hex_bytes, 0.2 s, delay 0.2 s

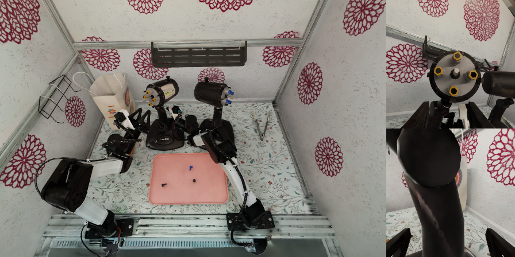R -183 752 675, -87 -16 46, 47 0 88, 92. L -238 600 559, 39 -34 86, 84 -25 -48, 48. Camera 894, -2 79 61, 100 3 0

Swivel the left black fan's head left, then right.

8038058018008008000497CE7FA8528008008007C2
